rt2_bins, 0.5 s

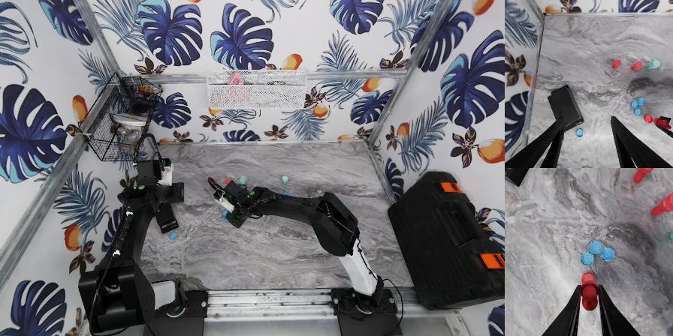R 293 124 61, 25 34 -91, 82 -57 2, 24. L 331 337 187, 59 0 -81, 1 -100 0, 65. Camera -130 45 881, 63 0 -77, -1 -100 -2

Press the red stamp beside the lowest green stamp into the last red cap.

0 128 128 128 128 128 128 231 128 129 128 128 128 129 74
